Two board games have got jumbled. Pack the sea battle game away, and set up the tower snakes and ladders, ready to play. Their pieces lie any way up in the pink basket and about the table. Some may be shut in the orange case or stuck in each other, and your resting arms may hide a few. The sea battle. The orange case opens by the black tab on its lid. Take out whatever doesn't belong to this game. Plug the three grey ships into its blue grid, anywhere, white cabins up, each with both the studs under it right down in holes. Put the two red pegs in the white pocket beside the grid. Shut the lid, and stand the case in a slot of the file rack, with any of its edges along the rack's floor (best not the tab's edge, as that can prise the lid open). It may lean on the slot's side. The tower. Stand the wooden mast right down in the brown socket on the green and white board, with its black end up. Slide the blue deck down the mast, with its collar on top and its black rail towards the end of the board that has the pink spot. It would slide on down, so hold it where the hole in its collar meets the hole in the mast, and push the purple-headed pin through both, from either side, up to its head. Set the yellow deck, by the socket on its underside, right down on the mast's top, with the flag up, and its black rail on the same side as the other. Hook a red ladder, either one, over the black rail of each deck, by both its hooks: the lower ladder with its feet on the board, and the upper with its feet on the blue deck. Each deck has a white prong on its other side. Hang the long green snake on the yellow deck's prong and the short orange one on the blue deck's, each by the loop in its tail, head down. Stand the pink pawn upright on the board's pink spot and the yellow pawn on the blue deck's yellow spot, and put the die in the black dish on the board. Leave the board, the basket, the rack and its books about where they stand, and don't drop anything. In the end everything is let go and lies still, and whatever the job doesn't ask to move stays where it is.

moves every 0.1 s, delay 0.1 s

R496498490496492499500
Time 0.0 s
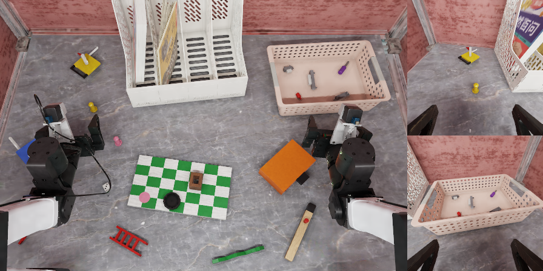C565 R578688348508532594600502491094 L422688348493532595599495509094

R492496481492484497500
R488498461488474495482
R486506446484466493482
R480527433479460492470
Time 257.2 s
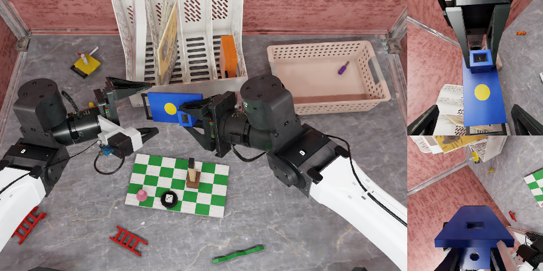C565 R491644326419542540514581443032 L477644331591518538506584447092

R498493504503501501490
R499492503503500501490
R499493502
R500496502
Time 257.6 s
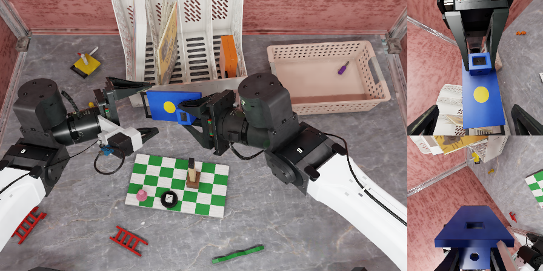C565 R490642327418540541513582444032 L477644331591518538506584447092

hold
hold
hold
hold
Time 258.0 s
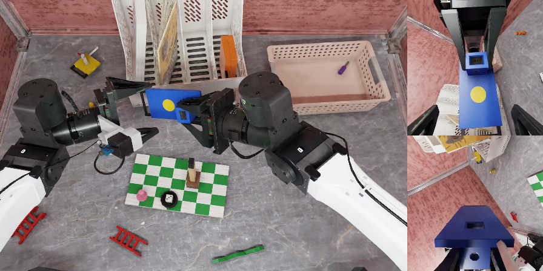C565 R490642327418540541513583445032 L477644331591518538506584447092

L504501502500499499500
L509501503500498499500
L513503504499497498500
L513507506498496497500
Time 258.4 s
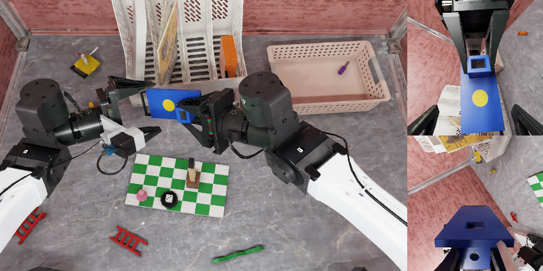C565 R490642327418540541513583445032 L480643331591516538507585448092

L512511507497496497500
L511512509497496498500
L512513510496496498500
L513513511497497499500
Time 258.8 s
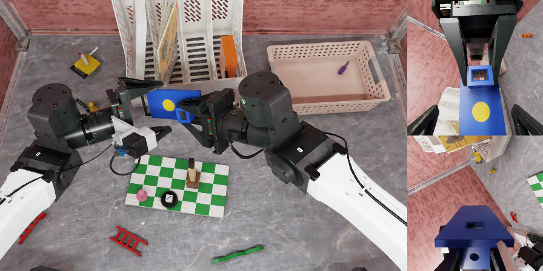C565 R490642327418540541513583445032 L485643331590514540510585448092

L514513511497497499500
L514513512497498500500
L509510510497498500500
L504507508
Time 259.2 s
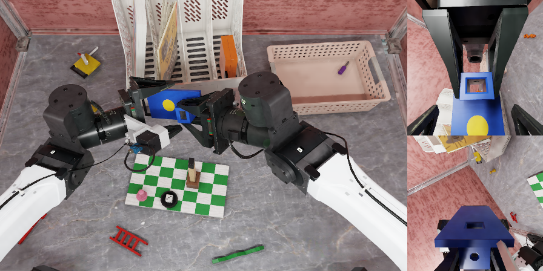C565 R490642327418540541513583445032 L489646333590515541511583446092

L501502507
L501501505
L501501505
L501502504
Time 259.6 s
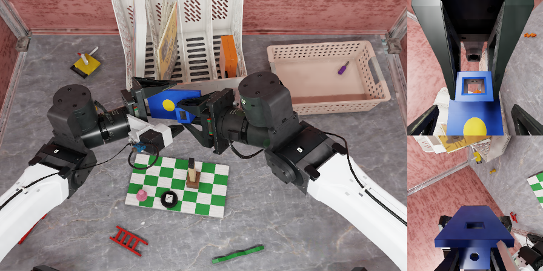C565 R490642327418540541513583445032 L489646334590515542512583446092

L501501504
L501500503
hold
hold
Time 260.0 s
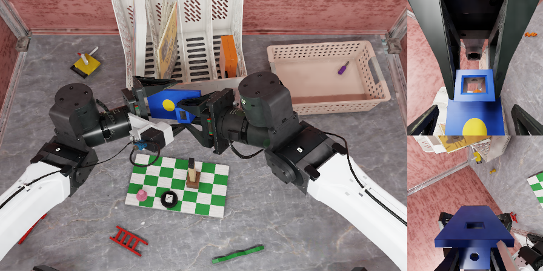C565 R490642327418540541513583445032 L489647335590515542512583445092

hold
hold
hold
L500500500500500500460
L500500500500500500460
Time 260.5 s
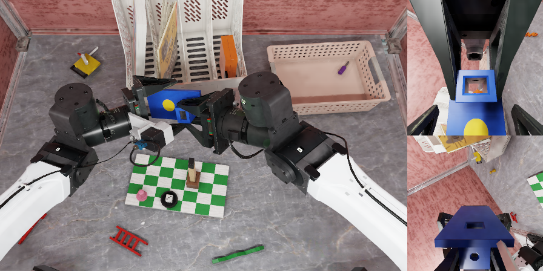C565 R490642327418540541513583445032 L489647335590515542512583446076

L500500500500500500460
L500500500501500500460
L500500500501500500460
L500500500501500500460
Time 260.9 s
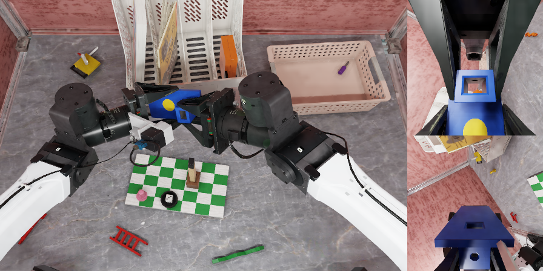C565 R490642328418540541513583445032 L489647335590515542512583445064

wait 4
R500501500500500500530
R500501500500500500530
R500501500500500500526
R501505498 L499499499
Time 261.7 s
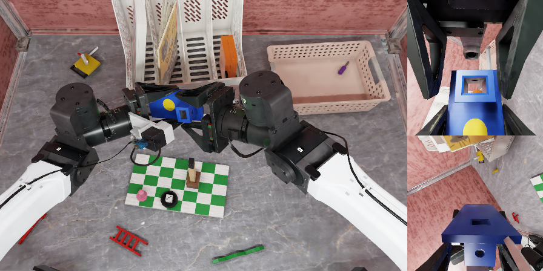C565 R490640328418538542511584447061 L489647335589515542512583445064

R502508498497500498500 L499498498
R502508498497500498500 L499498498
R502509498497500498500 L499498498
R501508497497500498500 L500498498
R501508498 L500497498
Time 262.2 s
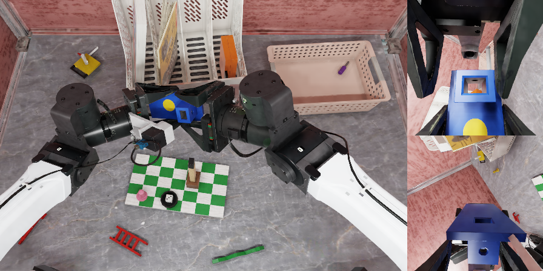C565 R490640328418538542512584447061 L489648335589515542512583445064

R501507498 L500496499
R501505499 L500496499
R501504499 L500496499
R501503500 L500497499
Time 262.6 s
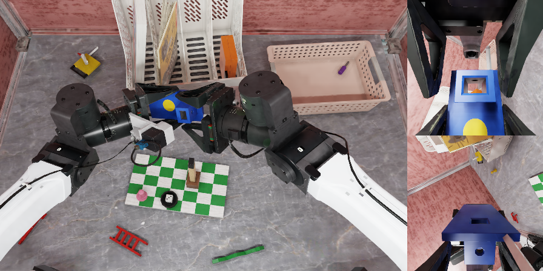C565 R490641328418540542513583446061 L489648335589515542512583445064

R500502500 L500497499
R500502500 L500497499
L500497499
L500498499
hold
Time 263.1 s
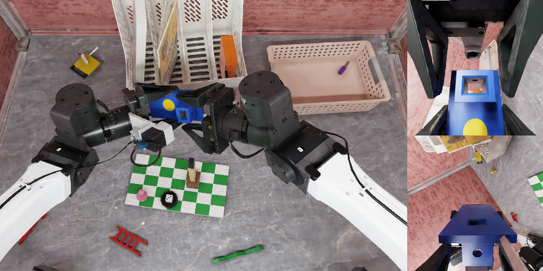C565 R490642328418540542513583445061 L489647335589515542512583446064

hold
hold
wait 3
R512495493
R524490486
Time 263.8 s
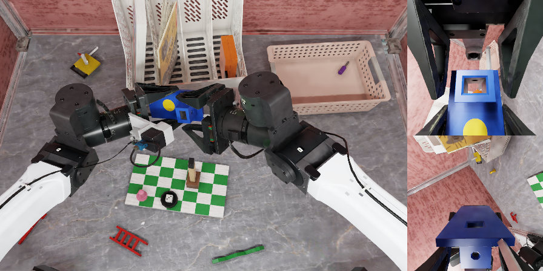C565 R490642327418540541513582445061 L489647335590514542512583446064

R536484480
R541476478501499500500
R542467483502499495500
R541465489501498490500
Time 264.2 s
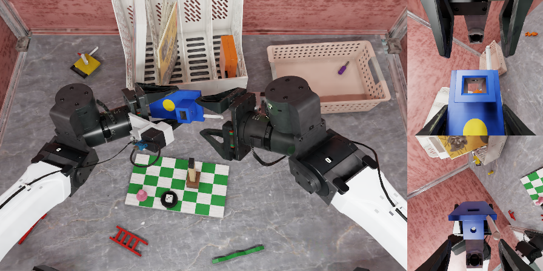C565 R502637323419541543512582444061 L489647335590514542512583446064

R546462504500498482500
R552461514501498477500
R559482526499499471500
R564505529496499466500
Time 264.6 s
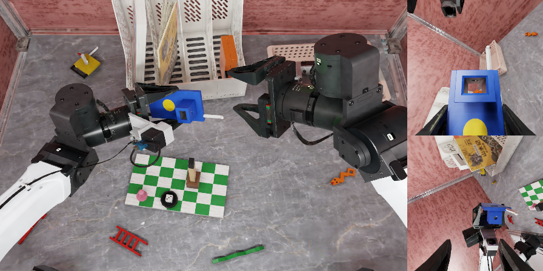C565 R517619331429549550522583449061 L489647335590514542512583446064

R566525531494499464493
R566532531494498464493
R565538531495499465492
R565539533497499465500
